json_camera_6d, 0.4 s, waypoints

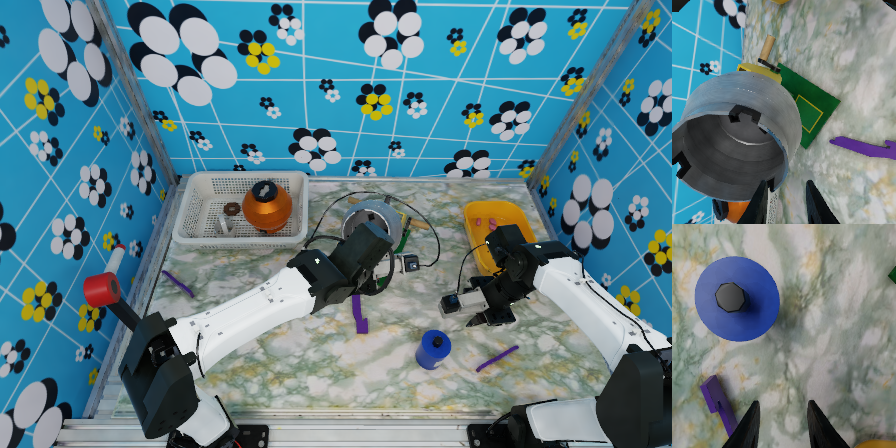R 289 202 820, -32 59 74, -21 -81 55, 35. L 64 74 784, 30 -9 95, 13 99 5, 29. Camera 876, 2 -62 -78
{"right": {"position": [0.289, 0.202, 0.820], "rotation": [-0.925, -0.023, -0.379, -0.208, -0.806, 0.555], "gripper": 0.035}, "left": {"position": [0.064, 0.074, 0.784], "rotation": [0.946, -0.108, -0.304, 0.131, 0.990, 0.055], "gripper": 0.029}}

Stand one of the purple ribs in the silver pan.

{"right": {"position": [0.333, 0.294, 0.810], "rotation": [-0.850, 0.496, -0.177, -0.505, -0.673, 0.540], "gripper": 0.036}, "left": {"position": [0.064, 0.074, 0.784], "rotation": [0.946, -0.108, -0.304, 0.131, 0.990, 0.055], "gripper": 0.030}}
